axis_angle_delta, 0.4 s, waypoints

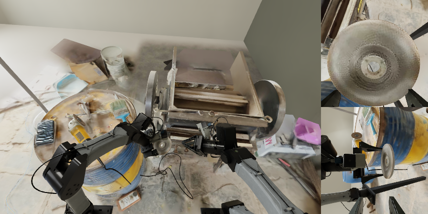R 261 -125 196, 32 83 -46, 6 -51 -86, 36. L 293 20 95, 10 -52 -85, -98 -21 2, 88. Camera -60 4 838, 64 -1 -77, 2 -100 3

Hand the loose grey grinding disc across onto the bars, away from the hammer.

right position: -0.1 0.2 -0.4; rotation: 0.23 0.65 0.72 1.3; gripper: 3.7
left position: -0.5 -0.5 1.2; rotation: -0.91 -0.03 -0.42 2.7; gripper: 7.2
